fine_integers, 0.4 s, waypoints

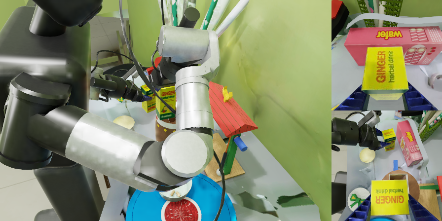R 298 57 342, -9 61 -78, 99 14 -1, 55. L 263 307 121, 78 33 -53, 38 -92 0, 47. Camera 169 -611 851, 14 73 -67, 98 -19 0
29756,5657,34150,-16924,-19362,-5808,5451,26309,30720,12116,-25428,-5092,-14098,4696

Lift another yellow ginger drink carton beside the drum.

28933,5610,33950,-17047,-19302,-5965,1279,26364,30718,12189,-25461,-5028,-14132,134
